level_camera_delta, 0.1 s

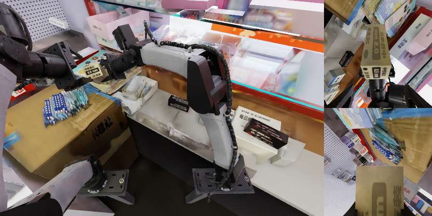R -249 325 451, -88 48 1, 37 69 -62, 41. L -247 237 362, 20 58 79, -37 -71 61, 73. Camera 624, 1 76 65, 100 -1 0

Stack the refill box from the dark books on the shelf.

R501498500501500500487 L500503498498500499501
